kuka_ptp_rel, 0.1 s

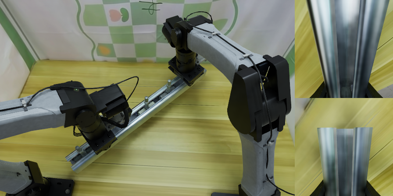R joints 29 124 109 -72 10 75, 391 -126 89, 12 -12 -99, -72 -70 0, 53. L joints -52 82 57 -65 -1 -7, 143 128 89, 1 0 -100, -71 -70 -1, 53. Camera -52 -44 695, 50 7 -86, 9 -100 -3

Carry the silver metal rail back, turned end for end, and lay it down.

R: PTP_REL {A1 -0.68, A2 -0.30, A3 -0.21, A4 -0.26, A5 -0.09, A6 2.42}
R: GRIP(12.3)
L: PTP_REL {A1 2.94, A2 1.61, A3 1.44, A4 0.06, A5 0.03, A6 5.89}
L: GRIP(11.8)
